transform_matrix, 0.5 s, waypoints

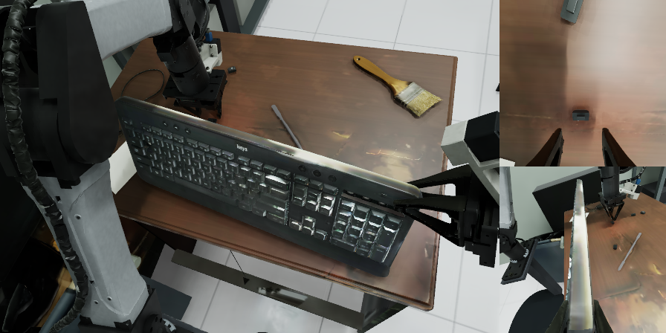R 261 -44 169, 2 94 -33, 97 -10 -23, 23. L 398 317 39, 1 -1 -100, 12 -99 1, 39. Camera 72 9 570, 39 31 -87, 35 -92 -17
right matrix: 0.248 0.968 0.024 0.261 0.317 -0.105 0.943 -0.044 0.915 -0.226 -0.333 0.169; gripper: 0.023
left matrix: 0.992 0.125 0.011 0.398 0.125 -0.992 -0.005 0.317 0.010 0.007 -1.000 0.039; gripper: 0.039

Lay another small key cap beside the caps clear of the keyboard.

right gripper: 0.012
left matrix: 0.993 0.122 0.001 0.399 0.122 -0.992 -0.010 0.318 0.000 0.010 -1.000 0.017; gripper: 0.040
